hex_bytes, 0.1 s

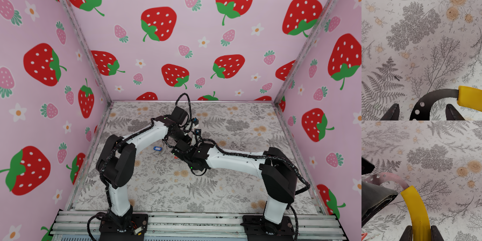R 64 755 436, 10 72 69, 99 -1 -13, 19. L 16 768 504, 39 88 26, 58 -2 -81, 48. Camera 880, -1 77 64, 100 1 0

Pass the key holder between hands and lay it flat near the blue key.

800800800800800800FFF8008008008008008007BD
